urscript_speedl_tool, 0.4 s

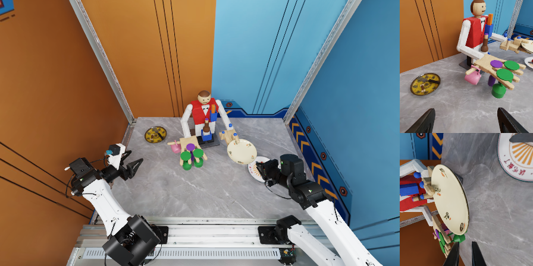R 264 671 365, -35 61 71, 28 79 -54, 15. L -283 601 374, 55 24 80, 82 1 -57, 71. Camera 885, -1 77 64, 100 1 0

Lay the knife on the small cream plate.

speedl(in_tool([0.059, 0.044, 0.006, -0.22, -0.05, -0.67]), a=5) # right
rq_move(163) # right
speedl(in_tool([0.000, 0.000, 0.000, 0.00, 0.00, 0.00]), a=5) # left
rq_move(63) # left
